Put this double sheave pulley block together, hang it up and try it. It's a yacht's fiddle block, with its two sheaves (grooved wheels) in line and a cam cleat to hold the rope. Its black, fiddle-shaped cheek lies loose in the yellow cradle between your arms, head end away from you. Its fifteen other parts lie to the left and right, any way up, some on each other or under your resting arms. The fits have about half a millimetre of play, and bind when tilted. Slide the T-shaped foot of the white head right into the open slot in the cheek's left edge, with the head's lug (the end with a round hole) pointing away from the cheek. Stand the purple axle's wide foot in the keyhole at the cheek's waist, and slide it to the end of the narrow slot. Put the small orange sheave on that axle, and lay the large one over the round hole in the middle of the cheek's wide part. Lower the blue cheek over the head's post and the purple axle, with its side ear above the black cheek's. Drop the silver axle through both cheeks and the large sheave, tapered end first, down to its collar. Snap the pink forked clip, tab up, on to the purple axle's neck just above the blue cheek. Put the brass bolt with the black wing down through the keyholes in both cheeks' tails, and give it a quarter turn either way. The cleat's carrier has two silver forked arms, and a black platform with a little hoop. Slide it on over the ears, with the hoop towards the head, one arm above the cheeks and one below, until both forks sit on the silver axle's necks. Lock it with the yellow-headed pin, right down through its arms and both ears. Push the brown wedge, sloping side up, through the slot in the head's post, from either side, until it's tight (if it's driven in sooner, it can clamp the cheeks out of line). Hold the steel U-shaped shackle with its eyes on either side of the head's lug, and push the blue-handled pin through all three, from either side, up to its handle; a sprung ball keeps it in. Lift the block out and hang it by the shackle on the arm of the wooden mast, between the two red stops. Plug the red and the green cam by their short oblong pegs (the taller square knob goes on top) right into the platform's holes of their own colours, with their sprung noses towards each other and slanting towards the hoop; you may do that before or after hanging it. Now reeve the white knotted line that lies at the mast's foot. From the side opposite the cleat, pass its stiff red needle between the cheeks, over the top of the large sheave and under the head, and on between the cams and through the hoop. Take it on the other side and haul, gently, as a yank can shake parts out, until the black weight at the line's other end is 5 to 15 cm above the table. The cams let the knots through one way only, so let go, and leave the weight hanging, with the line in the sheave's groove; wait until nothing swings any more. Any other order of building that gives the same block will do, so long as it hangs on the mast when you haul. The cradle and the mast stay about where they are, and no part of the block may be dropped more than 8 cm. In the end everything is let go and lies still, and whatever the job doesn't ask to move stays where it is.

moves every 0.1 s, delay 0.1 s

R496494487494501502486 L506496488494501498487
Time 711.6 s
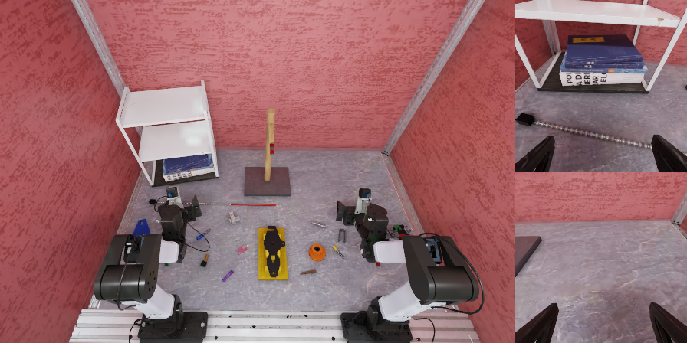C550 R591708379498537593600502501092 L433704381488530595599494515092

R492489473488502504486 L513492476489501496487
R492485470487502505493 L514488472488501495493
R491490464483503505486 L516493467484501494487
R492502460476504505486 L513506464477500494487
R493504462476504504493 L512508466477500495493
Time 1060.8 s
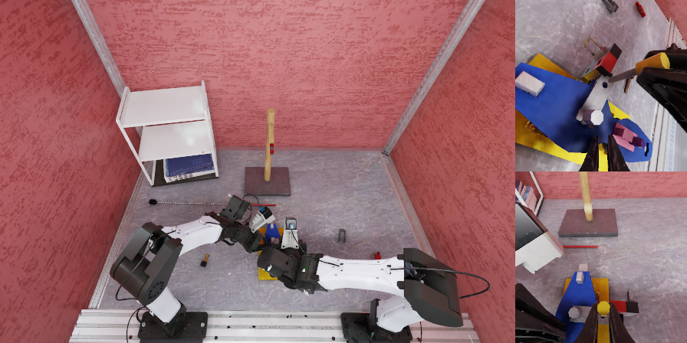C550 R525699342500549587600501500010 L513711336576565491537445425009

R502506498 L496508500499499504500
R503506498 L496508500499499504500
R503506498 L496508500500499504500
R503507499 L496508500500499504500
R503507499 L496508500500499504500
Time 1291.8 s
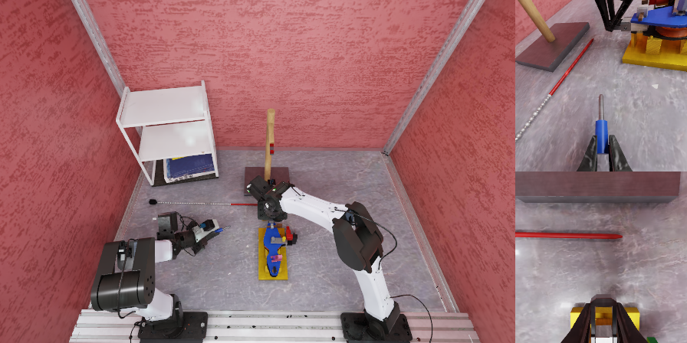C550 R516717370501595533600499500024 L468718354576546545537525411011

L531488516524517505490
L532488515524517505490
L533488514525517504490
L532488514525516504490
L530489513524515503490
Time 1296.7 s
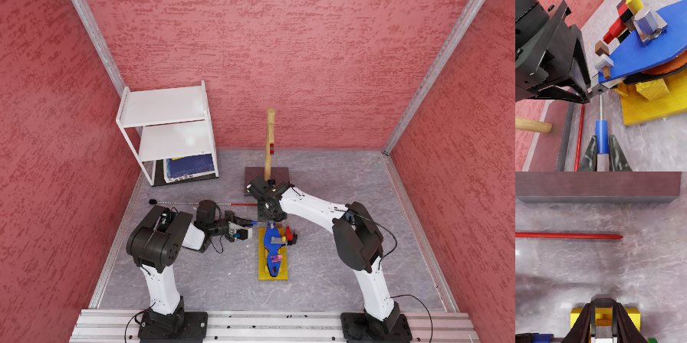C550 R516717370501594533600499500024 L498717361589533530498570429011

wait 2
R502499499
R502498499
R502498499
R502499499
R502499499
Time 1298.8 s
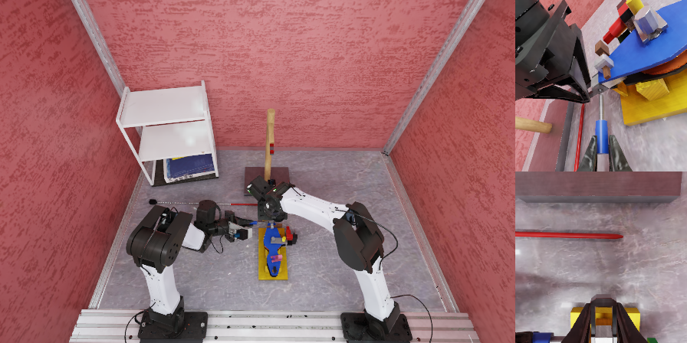C550 R516717370500594533600499500024 L498717361589533530498570429011

hold
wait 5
L501500500
R501502500 L502499500501500500490
R501502500 L502499501502499501490
L502499501
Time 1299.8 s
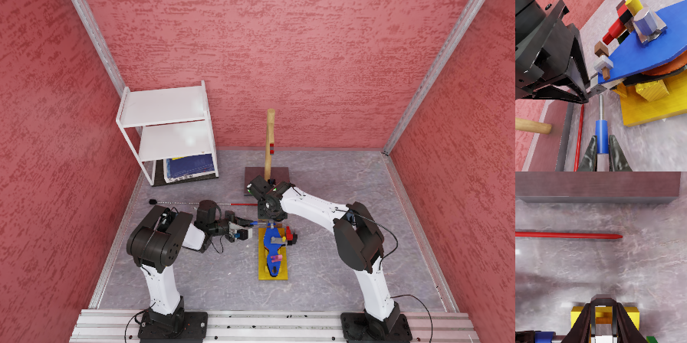C550 R516716370501595533600499500024 L499717361589533530497570429011

R501502500 L502499502503497501490
L502498503503497500490
R501502500 L501497505503497500490
R500502500 L500496506503497500490
L499497506502497500490
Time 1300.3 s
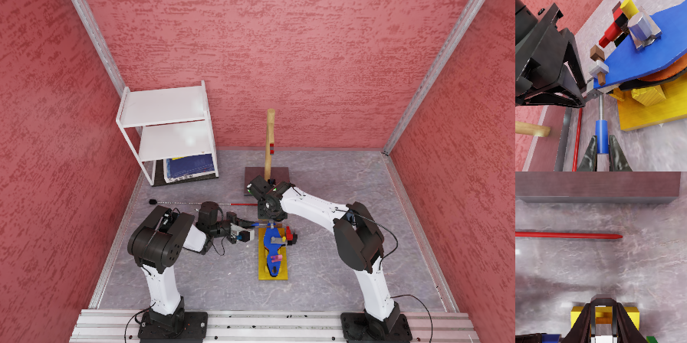C550 R516716370501595533600499500024 L500717360589534530497571430011

L499497505502498500490
L499497504
L499497504
L499498503
L499498502
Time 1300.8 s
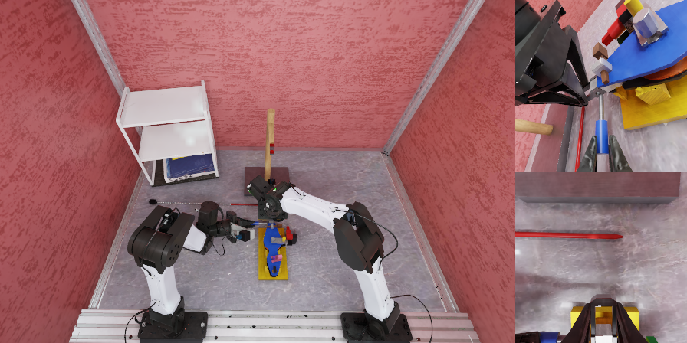C550 R516716370501594533600499500024 L500717361589534532498572431011

L499499501
L500499501
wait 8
L498498502
L497498504500499500490
L498498503
L499498502
L499498502
L499499502
L499499502
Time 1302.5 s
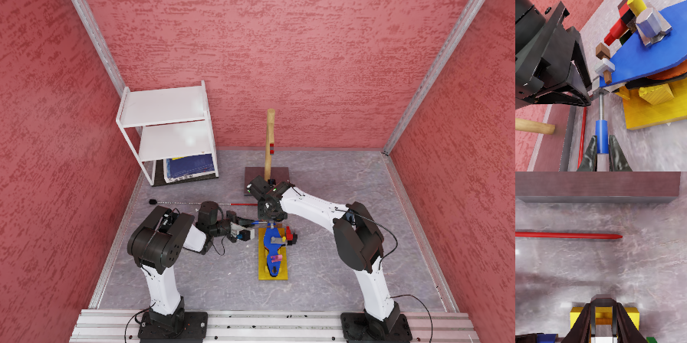C550 R516717370501595533600499500024 L500716361589533533498572431011

L499500502
L499500502
hold
hold
hold
hold
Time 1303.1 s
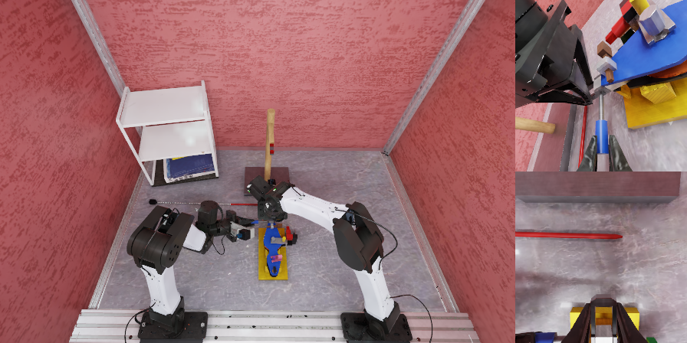C550 R516717370501595533600499500024 L500716362588533533498572431011

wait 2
L502499499
L504500497
L504500497
L504500498
L504500498
L505500498
L506500498
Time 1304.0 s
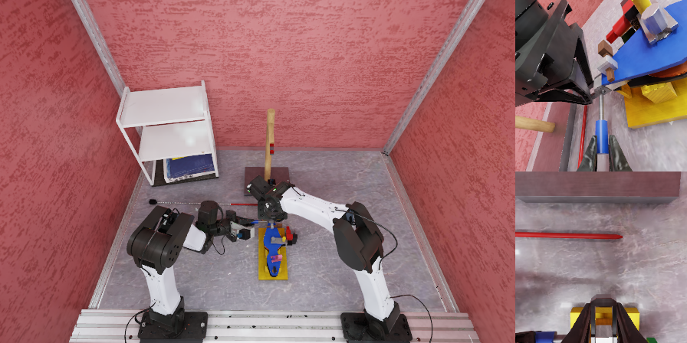C550 R516717370501594533600499500024 L500716362588534533499572430011

L507499498
L507499499
L507499500
L507499500
L507499501
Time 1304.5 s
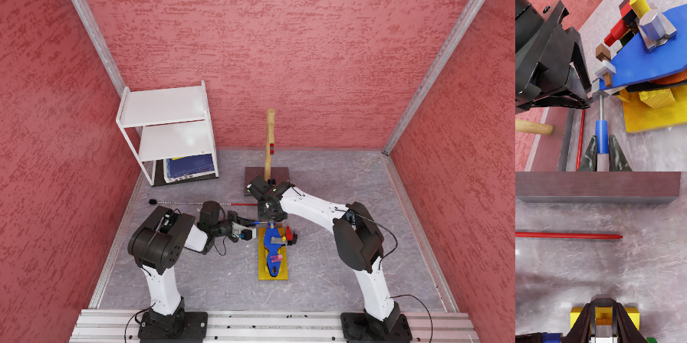C550 R516717370501594533600499500024 L501717361588534533499571430011

L506499500
L505499500
L504499500
L504499500
L504499500
L503499500
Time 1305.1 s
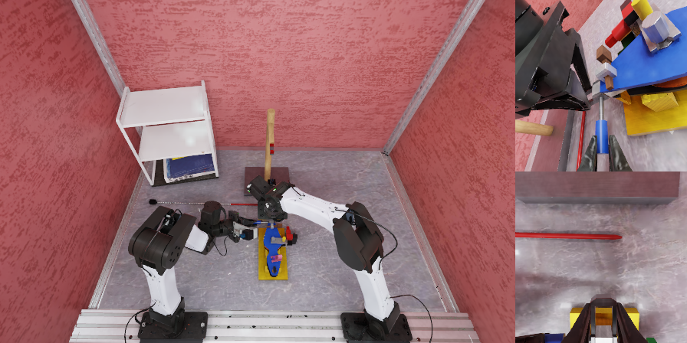C550 R516717370501594533600499500024 L502716362588534533499571430011

L503499500
hold
hold
hold
hold
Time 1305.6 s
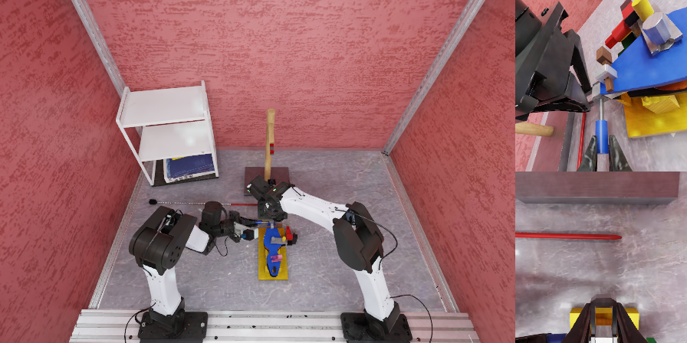C550 R516717370501594533600499500024 L502716362588534534499572430011

hold
hold
hold
R500500499499500501509
hold
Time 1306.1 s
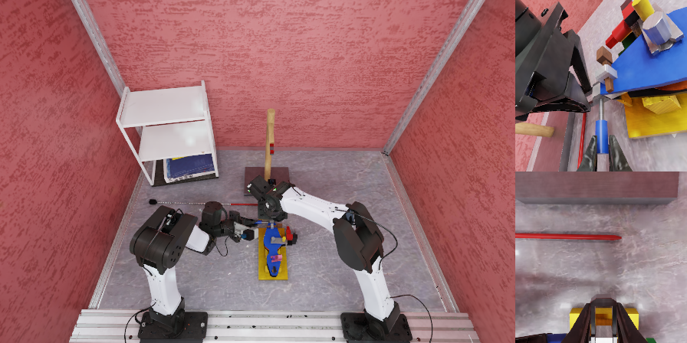C550 R516717370501594533600499500024 L503716362588534534499572431011

hold
hold
hold
hold
hold
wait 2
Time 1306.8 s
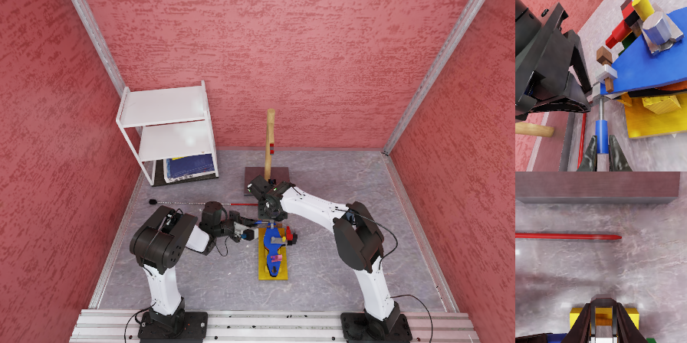C550 R516717370501595532600499500024 L503716362588534534499572431011

L502500500500501499490
L504500500
L505500500501502498490
L507500500
L508500500
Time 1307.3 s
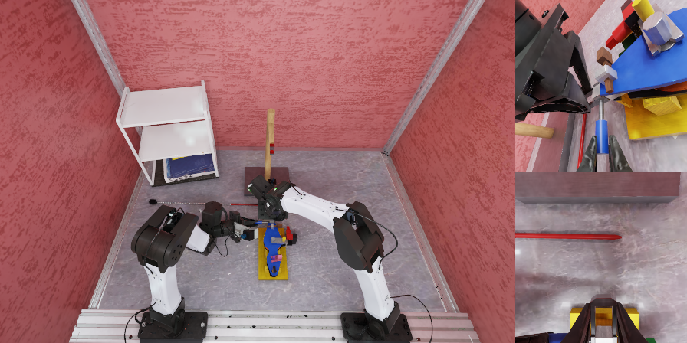C550 R516717370500595532600500500024 L503717362588533533499572431011

L508500499501501499490
L507499499
L507499499
L507499499
L508499499
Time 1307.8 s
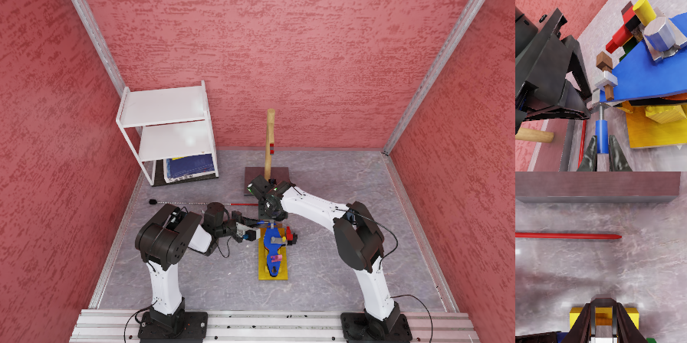C550 R516717370500595532600500500024 L505717362589531533500573432011

L508499499
L508498499501502500490
L506498499
L505498499
L504498499
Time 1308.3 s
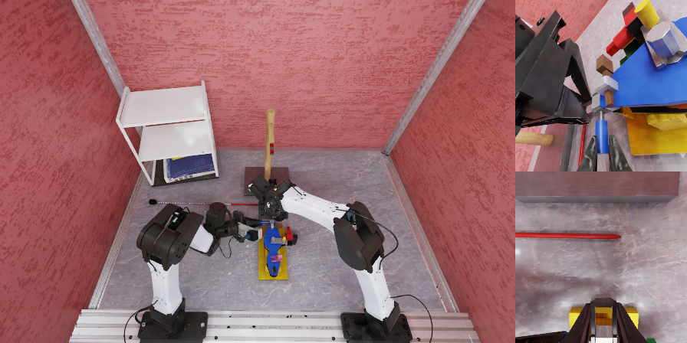C550 R516717370500595532600500500024 L507717362589531533500573432011

L504498499
L504499499
L503499499
L502499499
L501499499
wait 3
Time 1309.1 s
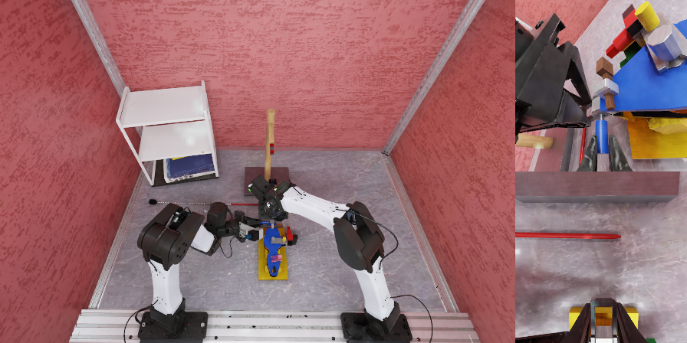C550 R516717370500595532600500500024 L508717362589531532499573432011

hold
hold
R497499500501499500490 L502499498
R494499498501499501490 L504498497500501499490
R493499499 L506497497
R492498499501499502490 L507497496500502499490
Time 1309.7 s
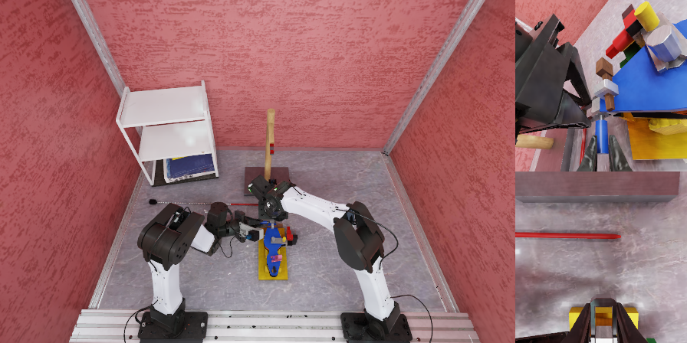C550 R516717370500595532600500500024 L508717362589531532499574432011

R491498499501498503490 L508496496500503498490
R490497500501498503490 L508496496501503498490
R489497500501498504490 L509495495501504498490
R488497500501498505490 L509495495501504497490
R486496501501498505490 L509495495501504497490
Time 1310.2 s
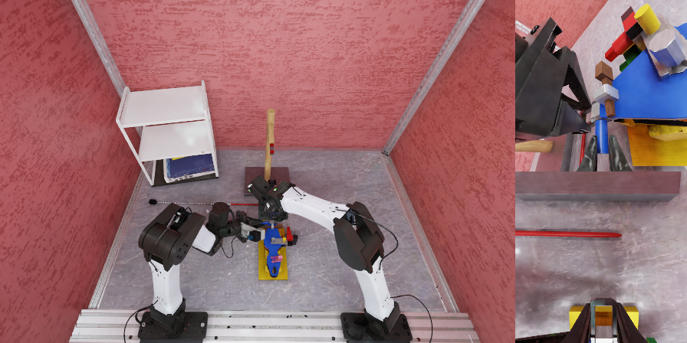C550 R516717370501595532600499500024 L509717361589531532498574432011

R484496501501498506490 L508495495501504497490
R484496501501498506490 L508494495501504497490
R484496501501498506490 L508494495501504497490
R484495501502498506490 L508494495501504497490
R484495501502498506490 L507495495501503498490
R484496501502498506490 L507494495501503498490
R484495501502498506490 L506495496501503498490
R484496501502498506490 L506495496501503498490
R484495501502498506490 L506495496502503498490
R484496501502498506490 L506494496502503498490
R484496501502498506490 L506495495502503498490
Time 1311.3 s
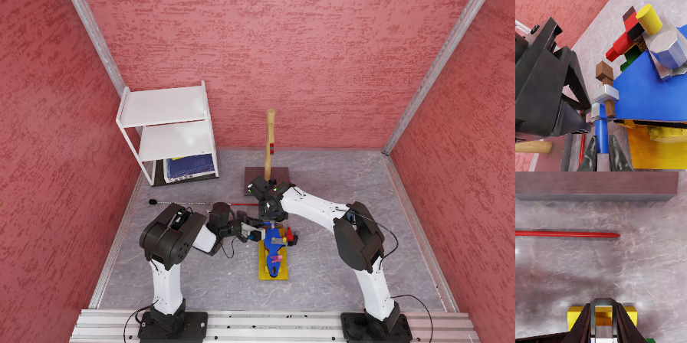C550 R517717370501595532600499500024 L509717361590531532499573432011

R484496501502498506490 L506494495502503498490
R484496501502498506490 L506495495502503498490
R484496501502498506490 L506495496502503498490
R484496501502498506490 L506495495502503498490
R484496501501498506490 L506494495501503498490
R484496501501498506490 L506495495501503499490
R484496501501498506490 L506495495501503499490
R486496501501498505490 L504496496501503499490
R489497500501498504490 L503498497501502499490
R492498501501499504490 L501499499500501500490
R495498502501500503490 L499499500500500500490
R497498502 L498500501
R499499502500500501490 L498500501
R502500501 L498500501
R501500501 L498500501
L498500501
L498500501
hold
L498500501
hold
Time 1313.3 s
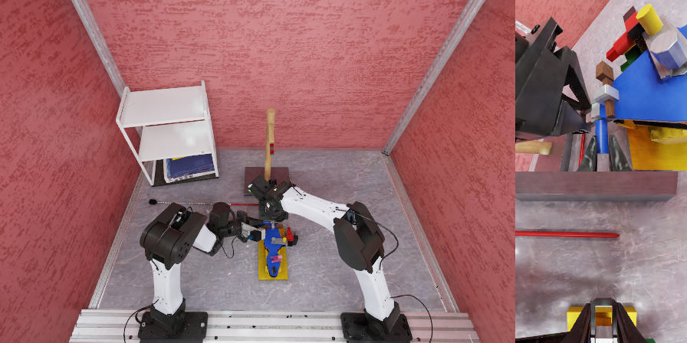C550 R517717370501595532600499500024 L510717361590531531499573432011

hold
hold
R502500501
R502500501
R502500501
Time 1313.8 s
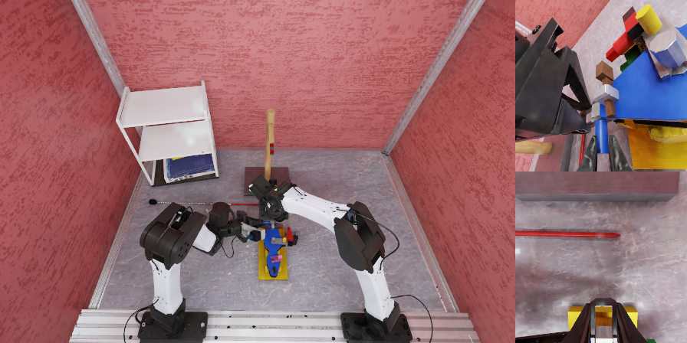C550 R517717370500595532600500500024 L509717361590531531498574432011

R502500501
R502499501
R502500501500501499514
R501500501500500499507
hold
R503500498 L498503500
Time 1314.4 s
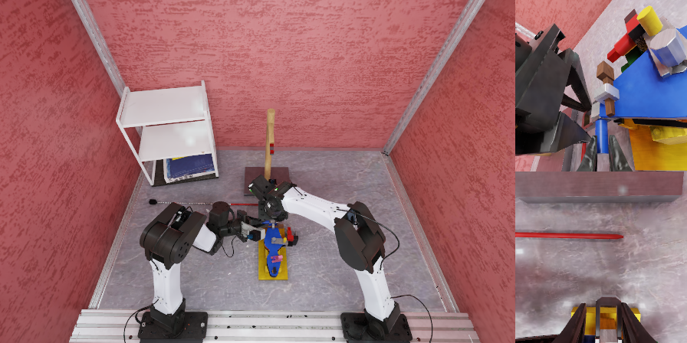C550 R516717370499595532600502500033 L510716362590530530498574433011

R503500499 L499503500
R503500499 L499502500
R503500499 L499502500
R503500499 L499503500
R503500499 L499502500
R503500499 L499502500
R503500499 L499502500
R502501499 L499502500
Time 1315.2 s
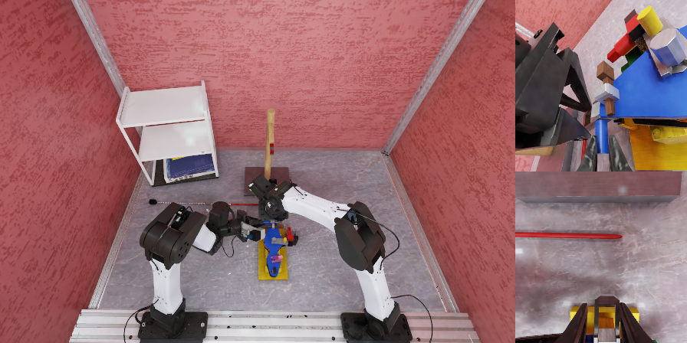C550 R516716370499595532600501500031 L510716362590530530498574433011

R502502499 L499502500
R502502500 L499502500
R501502500 L499502500
L499502500
L499502500
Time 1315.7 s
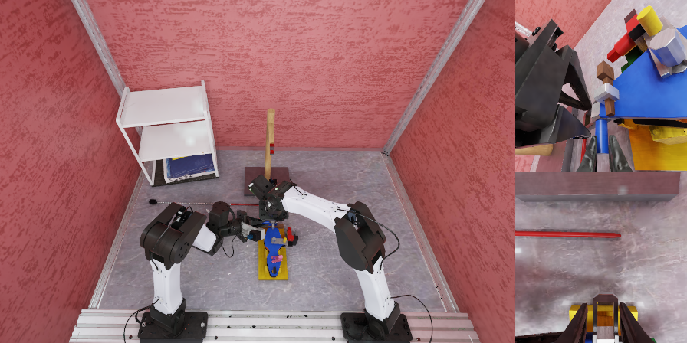C550 R517716370500595531600500500031 L510716362590530531498574433011

hold
hold
R500502500498500499500
R500502500496500500500
R501502499494500500500
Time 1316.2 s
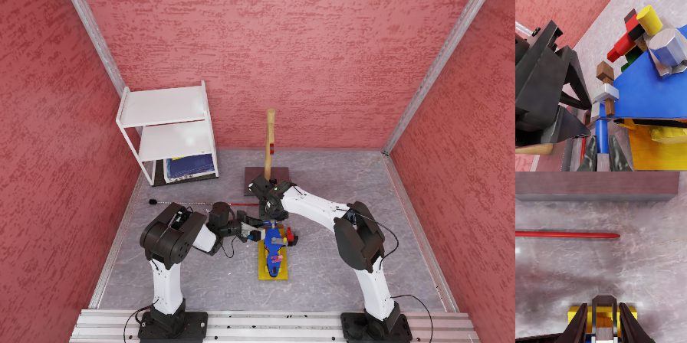C550 R516717370501595531600499500031 L510716362590530531498574433011

R502503497493500500500
R501504495492500501500
R501504496491500501500
R501504496490500501500
R501504496490499502500
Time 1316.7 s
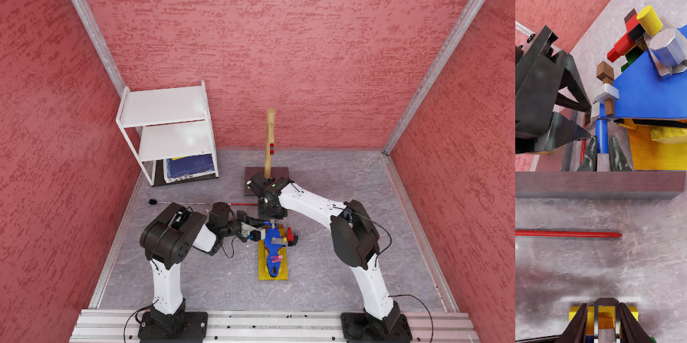C550 R516717371502597525600498500031 L510716361590530531499574432011

R501504494490499502500
R501504493490499502500
R500504494490499502500
R500505494490499502500
R501504494492499501500
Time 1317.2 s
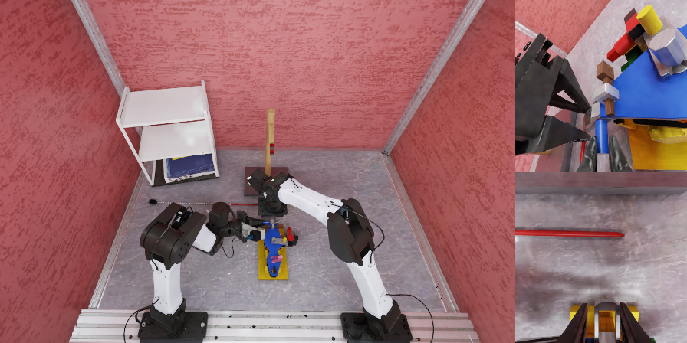C550 R516718371501598519600499500031 L510716362590530531499574432011

R501503493494500501500
R500502493495500501500
R500501495496500502500
R499501495496500502482
R500501497497500502482
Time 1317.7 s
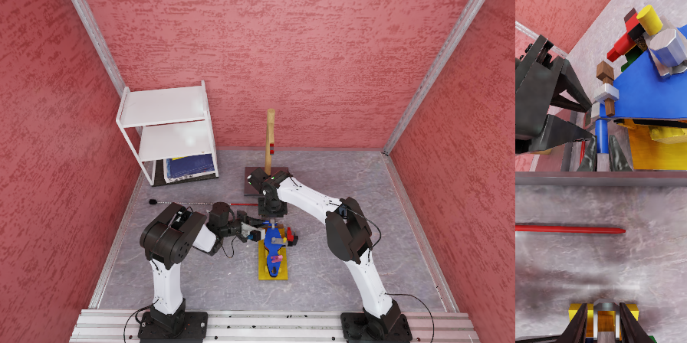C550 R517719370501599514600499500024 L509717362590530531499574432011

R499501498498500502490
R499500498499500501490
R499500498499499500490
R499500498
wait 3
L500500500500499500514
L500500500500499500506
hold
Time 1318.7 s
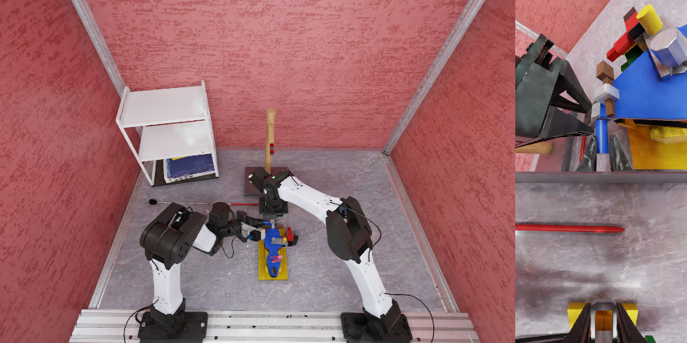C550 R517719370500599512600500500024 L510716361590530531499574432020

hold
L498501501
L499501501
hold
L494499500
L490498498
L485495496500500500500
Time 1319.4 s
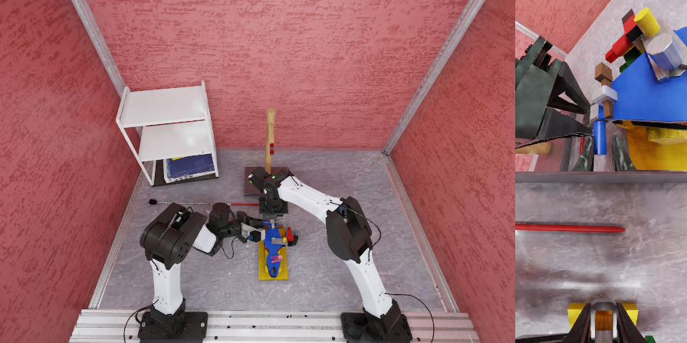C550 R516719370500599512600500501024 L509716361590530531499573432017

L482494495
L474494497498501502500
L468496498495501504500
L467502507488500507500
L469510514482500509500
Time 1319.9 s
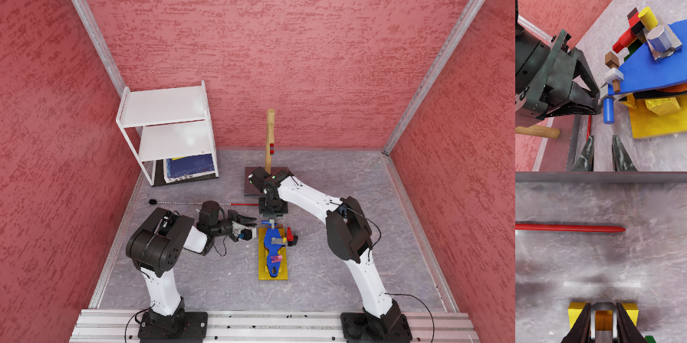C550 R516719370500599512600500501024 L499713362588532534500572431017

L472515520476500510500
L471517520473500509500
L470522516469501508507
L469528512466501506507
R499495498503500500490 L469530509464502504500
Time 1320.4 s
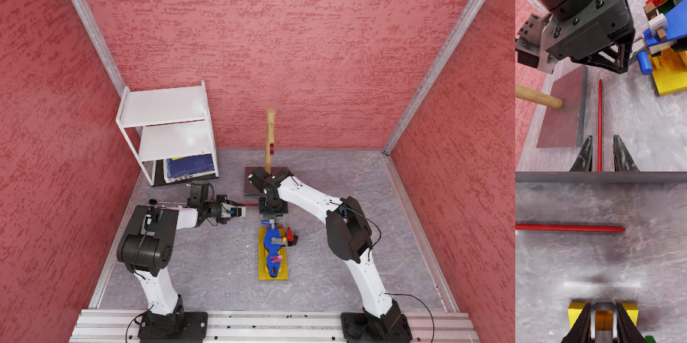C550 R516719370500599512600500501024 L489712376584546530498558418021

R499491496506500500490 L470527507464502502500
R499486496508500500490 L471522507464502499500
R500481496510500500490 L472519505465502497500
R500477495511501500490 L472518504465502494500
R500474494512501500490 L473516503465502492500
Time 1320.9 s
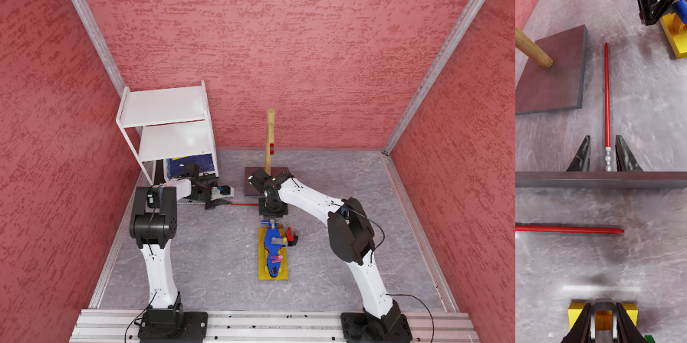C550 R516718370500598518600500500024 L475720391581557513498525403023

R500471494512501500490 L483511493472502493500
R501470493512500501490 L493505482479503494500
R502471494512501501490 L502500476484503494500
R502472495512501501490 L504497483489502495500
R500471494513501500490 L503499489492501495500
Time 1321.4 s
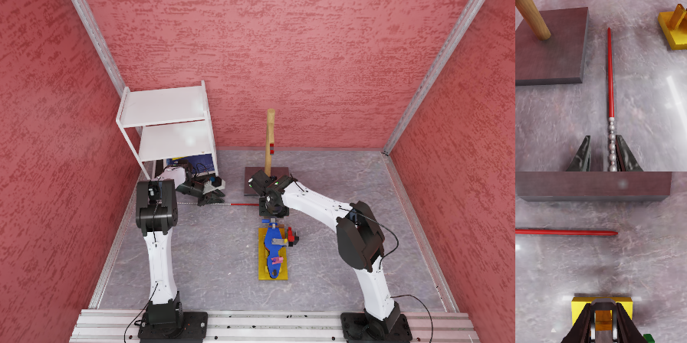C550 R517711369501596529600499499024 L469722392582557503499506400023

R499470493515500500490 L503501490493501496500
R499468491517501501490 L502501492494501496500
R500466490517501501490 L502501494496501497500
R500465489518501501490 L501500496497500498500
R500465492519501501490 L501499498
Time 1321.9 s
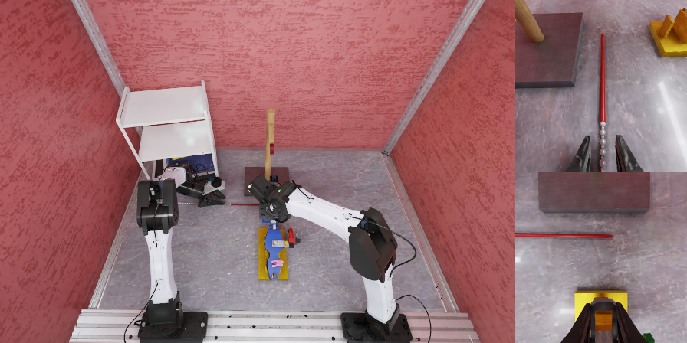C550 R517704365502591541600498500024 L470722390584554499498501400023

R503463497522503502490
R504459501524504502490
R502456503526504504490
R499453504527505505490
R499453503528505506490
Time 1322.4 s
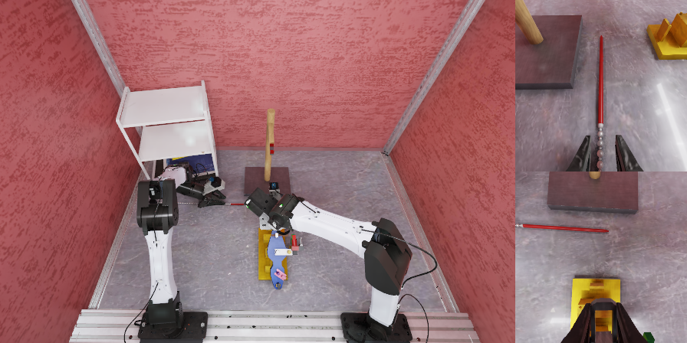C550 R518699358505585552600493502024 L470722389585553498498500400023

R499452502528505507490
R500451501528505508490
R500449501528506508490
R500442499529506509490
R500437497529506509490
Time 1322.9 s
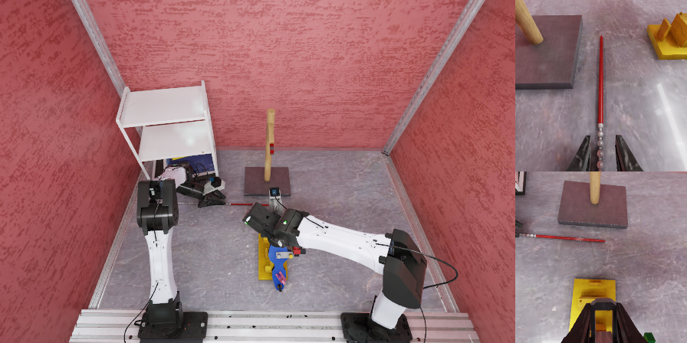C550 R518691352506574567600491502024 L470722389585553498498500400023

R502432495529506509490
R504429495529506509490
R507430500530507508490
R508430504530507508490
R509432511531507508490
